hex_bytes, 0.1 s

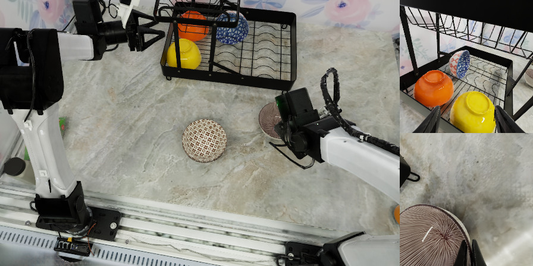R 250 667 308, 21 87 45, 59 26 -76, 6. L -125 573 600, 95 13 30, 32 -16 -94, 63. Camera 718, 0 91 42, 100 0 0

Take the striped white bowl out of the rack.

8237F1807807828812C238008008008008008004F7
